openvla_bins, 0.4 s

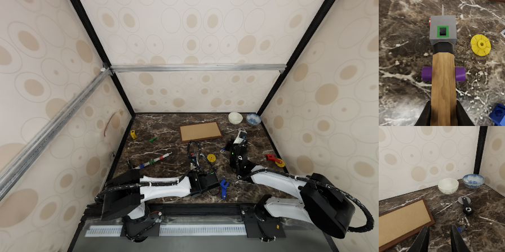R 271 71 731, 26 -62 74, 95 30 -8, 25. L 47 276 700, 9 5 99, 98 -19 -8, 28. Camera 799, 0 -63 -77

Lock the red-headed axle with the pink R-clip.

128 128 128 128 128 128 67 116 127 133 138 113 138 0
